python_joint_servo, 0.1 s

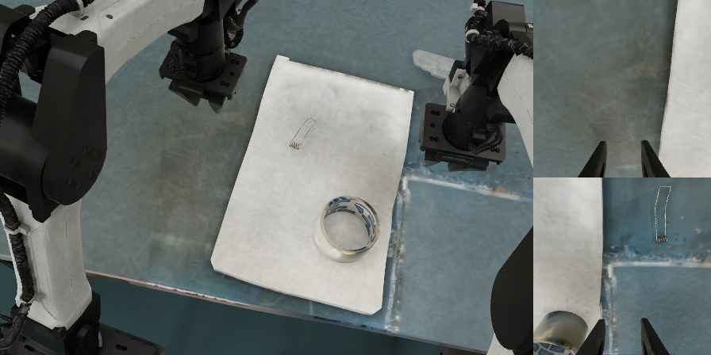R joints 12 118 100 -70 0 3, 393 -148 100, 3 1 -100, 16 -99 0, 32. L joints -6 112 91 -68 0 -6, 371 194 94, 1 0 -100, 0 -100 0, 31. Camera -2 -2 719, 42 11 -90, 33 -94 4
right.servo_j([0.206, 2.055, 1.741, -1.225, 0.001, 0.048])
right.gripper.move(0.032)
left.servo_j([-0.100, 1.963, 1.587, -1.187, 0.000, -0.101])
left.gripper.move(0.031)

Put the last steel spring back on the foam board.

right.servo_j([0.143, 2.186, 1.910, -1.282, 0.003, -0.102])
left.servo_j([-0.097, 1.918, 1.577, -1.221, -0.002, -0.070])
left.gripper.move(0.032)
